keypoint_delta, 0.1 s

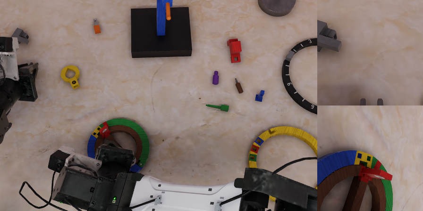R -102 775 221, -16 67 72, 29 -67 69, 24. L -305 801 427, 18 54 82, 98 -12 -13, 19. Camera 845, 0 92 39, 100 0 0

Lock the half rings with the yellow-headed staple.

R500500500501497503499503497 L512480493503524477531530470
